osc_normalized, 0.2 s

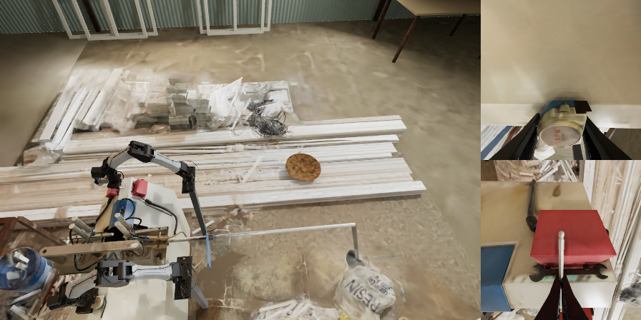R 470 -281 14, 15 -1 -99, -1 -100 1, 4. L 438 394 8, -2 2 -100, -2 -100 -2, 59. Camera -273 641 1414, -5 -61 -79, -100 9 0

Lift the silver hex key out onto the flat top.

[-0.010, 0.007, 0.069, 0.001, 0.000, 0.004, 1.00, 0.002, -0.001, 0.000, 0.000, -0.003, -0.001, -0.74]
